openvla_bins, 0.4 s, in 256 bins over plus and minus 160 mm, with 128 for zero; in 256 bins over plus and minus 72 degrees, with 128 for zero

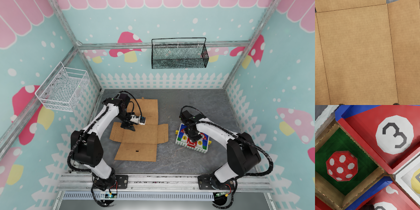R 229 215 861, 17 52 84, 45 71 -54, 0. L -145 137 826, 37 60 71, -18 80 -57, 45. Camera 881, -1 -59 -80

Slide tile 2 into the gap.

140 105 147 128 129 129 1 128 128 128 128 128 128 120
